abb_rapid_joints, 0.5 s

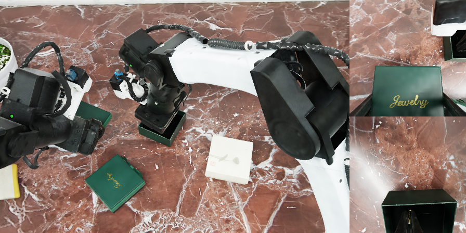R joints 44 126 95 -47 -3 -15, 326 25 30, 10 17 -98, 86 -51 0, 6. L joints -22 74 31 -8 1 2, 294 175 78, 57 -27 -77, -43 -90 0, 84. Camera -119 -12 727, 55 0 -83, -1 -100 0
T_ROB_R: MoveAbsJ [44.3,126.5,94.8,-46.5,-2.6,-14.8], vmax, fine, tool0;
T_ROB_R: g_MoveTo 5.8;
T_ROB_L: MoveAbsJ [-22.4,74.0,31.4,-8.0,1.0,1.9], vmax, fine, tool0;
T_ROB_L: g_MoveTo 84.3;

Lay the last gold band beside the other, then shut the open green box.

T_ROB_R: MoveAbsJ [44.4,124.4,98.7,-53.0,-2.2,-14.8], vmax, fine, tool0;
T_ROB_R: g_MoveTo 0.0;
T_ROB_L: g_MoveTo 82.3;
